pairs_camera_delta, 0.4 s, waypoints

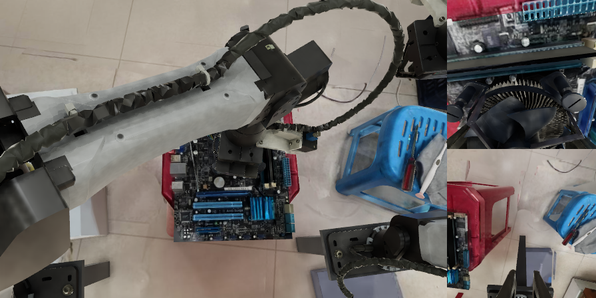R 270 -115 458, -8 11 99, 99 -10 9, 18. L 23 -6 548, -7 28 96, -11 95 -29, 87. Camera 1025, 6 -28 -96

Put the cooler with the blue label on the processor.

R: grip=-1 | L: position x=+0 y=+0 z=+1 rotation rx=-0.1 ry=-0.1 rz=+0.0 grip=-36
